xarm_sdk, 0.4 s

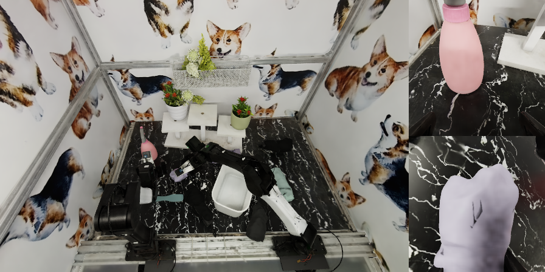R 361 180 28, 0 60 -80, 74 54 40, 50. L 379 343 78, 89 16 -41, 19 -98 1, 90. Camera -125 72 885, 64 0 -76, -3 -100 -2
right.set_servo_cartesian([361.0, 180.4, 28.2, 153.4, -26.2, 138.8])
right.set_gripper_position(467)
left.set_servo_cartesian([379.0, 343.4, 77.8, 178.0, -65.5, 12.6])
left.set_gripper_position(850)

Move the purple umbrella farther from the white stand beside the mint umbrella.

right.set_servo_cartesian([348.8, 156.9, 77.2, 155.3, -25.6, 137.2])
right.set_gripper_position(403)
left.set_servo_cartesian([379.0, 343.4, 77.9, 178.0, -65.5, 12.6])
